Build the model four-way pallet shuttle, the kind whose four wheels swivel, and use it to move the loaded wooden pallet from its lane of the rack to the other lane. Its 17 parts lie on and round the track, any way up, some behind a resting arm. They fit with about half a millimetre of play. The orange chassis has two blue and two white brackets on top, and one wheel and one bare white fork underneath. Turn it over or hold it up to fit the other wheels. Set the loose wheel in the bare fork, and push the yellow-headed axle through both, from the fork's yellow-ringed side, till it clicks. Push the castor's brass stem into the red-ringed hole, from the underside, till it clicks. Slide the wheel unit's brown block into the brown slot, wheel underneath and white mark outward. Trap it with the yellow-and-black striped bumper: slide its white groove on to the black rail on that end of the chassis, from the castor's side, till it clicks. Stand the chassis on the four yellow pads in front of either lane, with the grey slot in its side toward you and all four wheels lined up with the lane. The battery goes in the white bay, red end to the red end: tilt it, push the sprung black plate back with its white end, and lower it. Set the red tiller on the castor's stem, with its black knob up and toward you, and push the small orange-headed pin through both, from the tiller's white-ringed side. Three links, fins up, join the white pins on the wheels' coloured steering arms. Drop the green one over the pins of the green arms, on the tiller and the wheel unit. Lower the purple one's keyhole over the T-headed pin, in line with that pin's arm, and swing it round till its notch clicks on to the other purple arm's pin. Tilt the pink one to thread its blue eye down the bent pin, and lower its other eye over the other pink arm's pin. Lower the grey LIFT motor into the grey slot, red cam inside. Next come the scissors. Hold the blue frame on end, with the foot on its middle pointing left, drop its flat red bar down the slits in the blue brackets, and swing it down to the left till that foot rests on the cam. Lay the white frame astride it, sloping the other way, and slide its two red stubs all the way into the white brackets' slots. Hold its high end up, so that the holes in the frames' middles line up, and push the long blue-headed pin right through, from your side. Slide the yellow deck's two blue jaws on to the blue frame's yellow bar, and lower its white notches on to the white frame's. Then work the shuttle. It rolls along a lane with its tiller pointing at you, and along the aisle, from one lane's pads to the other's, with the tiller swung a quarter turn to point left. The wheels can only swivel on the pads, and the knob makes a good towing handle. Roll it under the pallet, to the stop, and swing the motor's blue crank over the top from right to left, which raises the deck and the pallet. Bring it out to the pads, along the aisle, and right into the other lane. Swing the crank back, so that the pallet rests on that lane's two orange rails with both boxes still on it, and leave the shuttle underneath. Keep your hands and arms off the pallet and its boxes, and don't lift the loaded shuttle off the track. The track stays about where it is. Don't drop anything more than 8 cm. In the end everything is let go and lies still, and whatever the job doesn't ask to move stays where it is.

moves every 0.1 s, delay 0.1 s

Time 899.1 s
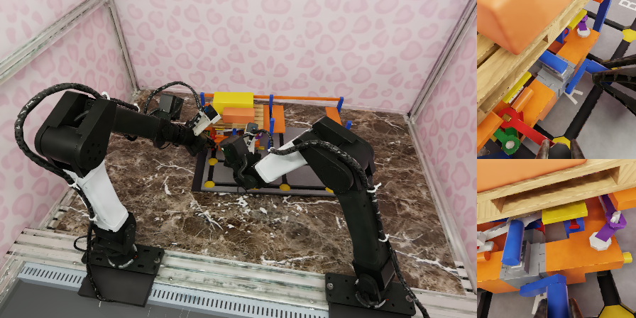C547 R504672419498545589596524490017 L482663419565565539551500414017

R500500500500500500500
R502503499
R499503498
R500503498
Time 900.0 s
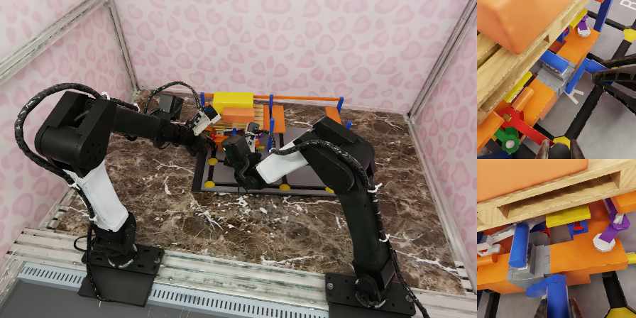C547 R504672419495544590595529491017 L482663419565565539551501414017

R485491498499496506500
R482490498499496506500
R479489498499495506500
R478489499499495506500
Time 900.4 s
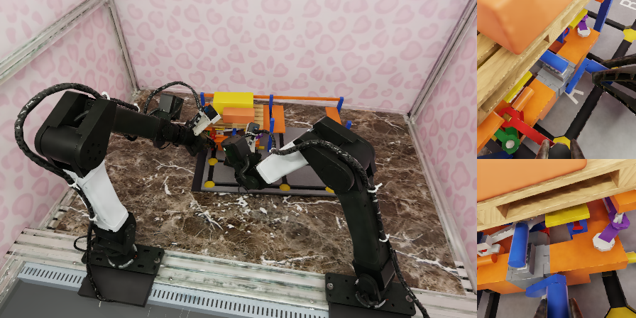C547 R504672419495544590595529491017 L482663419565565539551501414017

R476489499499495506500
R474490499499495506500
R474492499499495506500
R476496498498496504500
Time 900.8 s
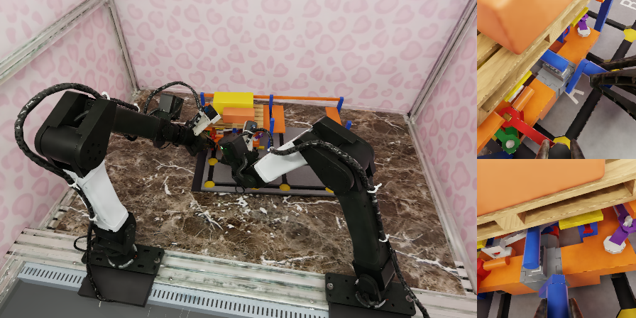C547 R501669419493542590595532493017 L482663419565565539551501414017

R481502498497497502500
R484504498498498501500
R484505498498498500500
R485507498
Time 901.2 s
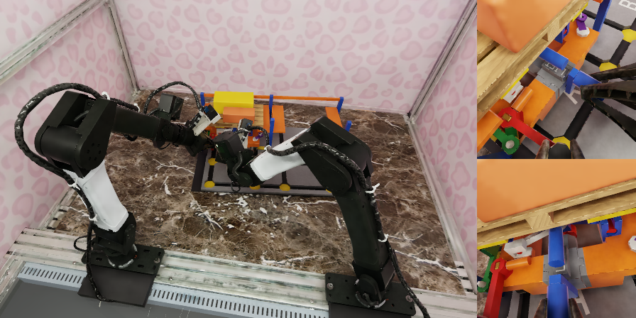C547 R497668419490542590594534494017 L482663418565565539551500414017

R485507498498498500500
R486508498
R487509498497499499500
R487510498497499499500
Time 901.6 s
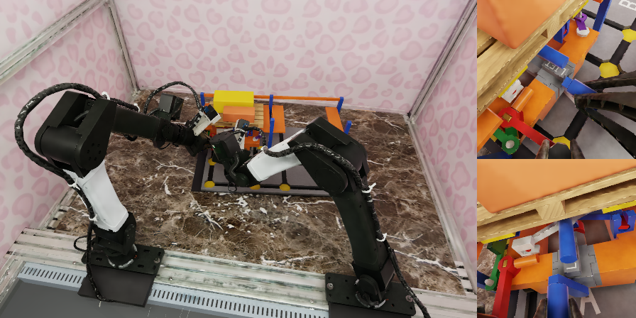C547 R494669420489542590593535495017 L482663418565565539551500414017

R488511498497499499500
R489511497
R490511497
R491513497
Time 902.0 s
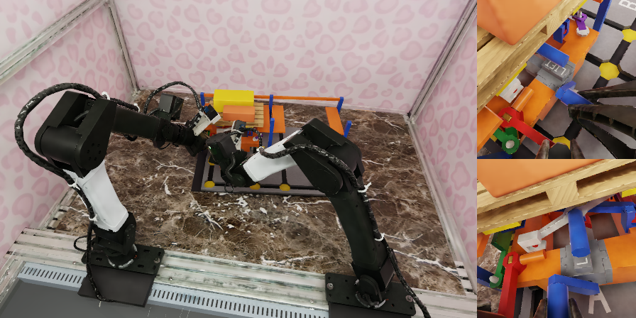C547 R492670420489542590593536495017 L482663418565565539551500414017

R491514497
R492514497
R492515497
R493515497
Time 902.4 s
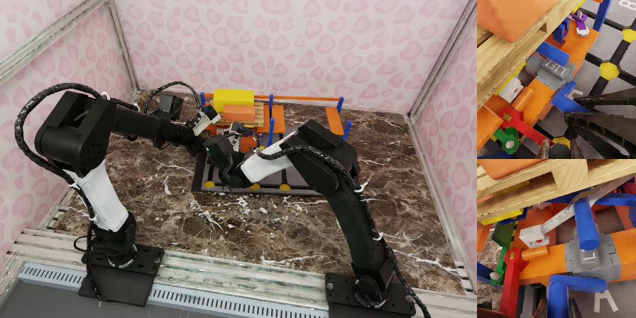C547 R490672420489542590593536495017 L482663418565565539551500414017

R494515497
R495516497
R495516497
R496516497
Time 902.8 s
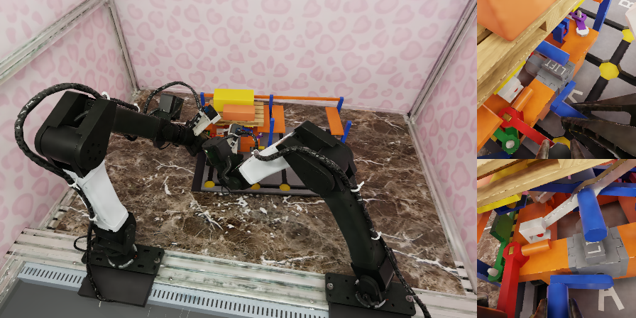C547 R489674420488542590593536495017 L483663418565565539551500414017

R498516498
R500516499
R501516499
R501514499
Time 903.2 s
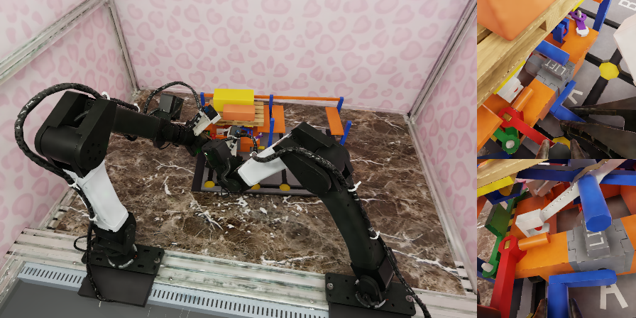C547 R488676420488542590593536495017 L483663418565565539551500414017

R501512499
R501510499
R502509499
R501509499
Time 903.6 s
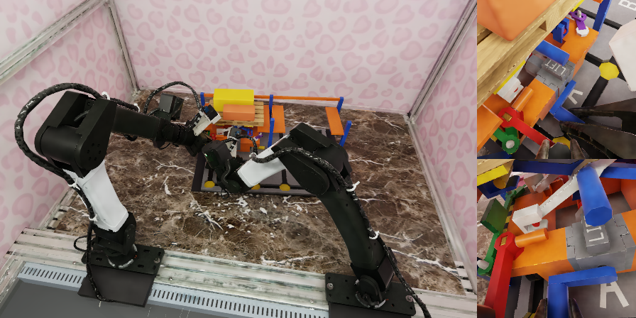C547 R488677420488542590593536495017 L483663418565565539551500414017

R501509499
R501509499
R501509499
R501508499
R501508498
R500508498
R500508498498500498515
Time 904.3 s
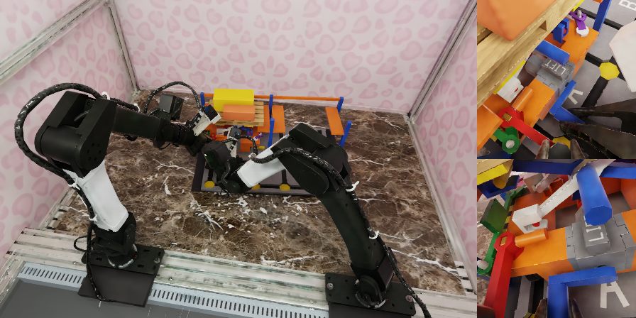C547 R488677420488542590593536495017 L483663418565565539551500414017

R501508498498500498515
R501506498498500498510
R501497500
R501497500
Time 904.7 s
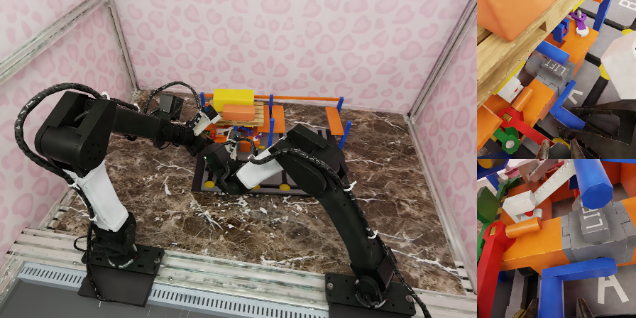C547 R488680420489544589594534495029 L483663418565565539551500414017

R501497500
R500497499
R500497499
R501491490
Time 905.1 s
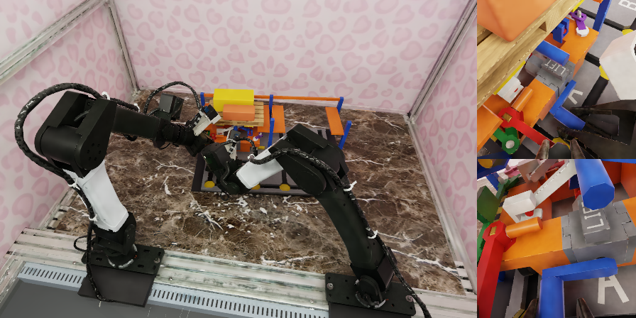C547 R488680420489544589594534495029 L483663418565565539551500414017

R501485481501499501500
R502484478
R500482479
R501481486
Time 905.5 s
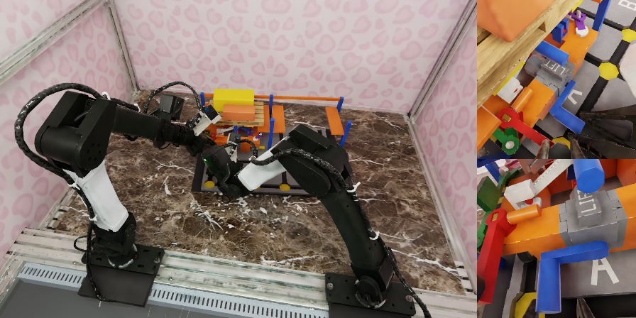C547 R489680415488546588594533496030 L483663418565565539551500414017

R502480490503502502500
R503479491504502502500
R502478491504502502500
R502477492505503502500
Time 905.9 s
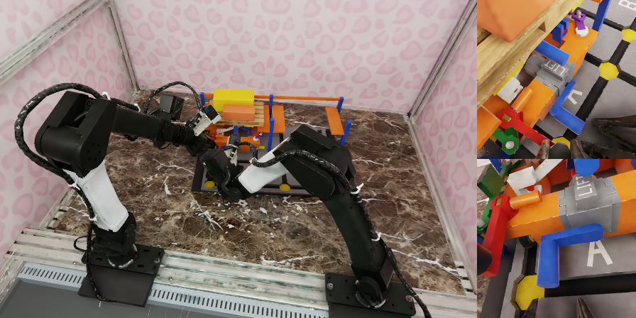C547 R489680411487548587595532496030 L483663418565565539551500414017

R501476495505503503500
R502477498505503503500
R502479500505503503500
R502480500506503503500
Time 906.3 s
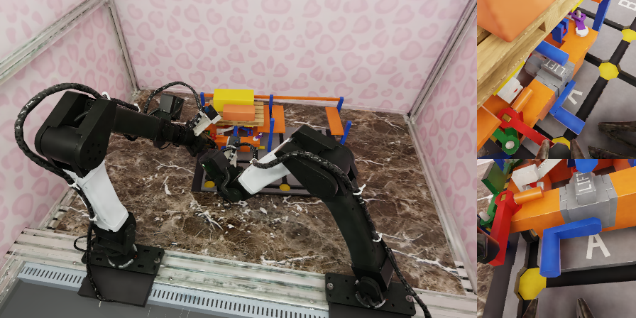C547 R489679410487549586595532496030 L483663418565565539551500414017

R502480501506503503500
R502480501506503503500
R500480502506502503500
R498483502505501503500
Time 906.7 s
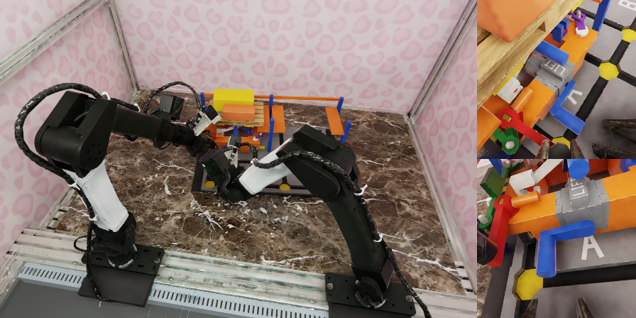C547 R490677409489548587595531495030 L483663418565565539551500414017

R498490502503501502500
R499497501
hold
hold
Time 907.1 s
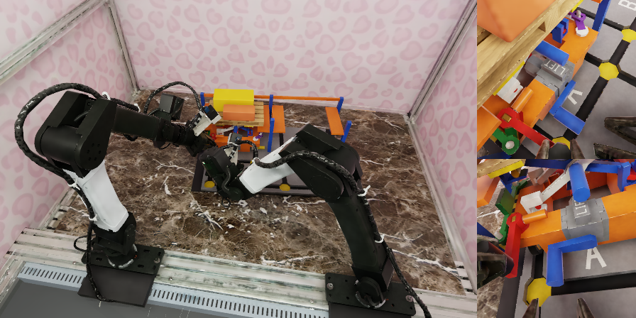C547 R490674410489544589594534495030 L483663418565565539551500414017

R499502500
R499502500
R499502500
R499502500
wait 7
R504491493
R509481487
R518466476
R526453469
R536450466499501499500
